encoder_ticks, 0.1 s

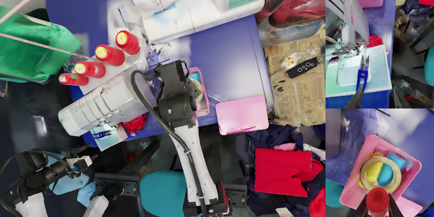R joints 15 127 129 -84 -2 -26, 437 -107 162, 12 9 -99, 65 -76 2, 26. L joints 32 75 62 -80 39 107, 222 241 179, 31 -55 -78, -94 -32 -14, 44. Camera 449 -199 839, -10 24 -97, -3 -97 -24
2216,3493,3512,1090,2022,1755,26,2408,2897,2758,1134,2496,3264,44

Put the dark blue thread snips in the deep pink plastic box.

2217,3529,3567,1061,2044,1754,22,2408,2897,2758,1134,2496,3264,44
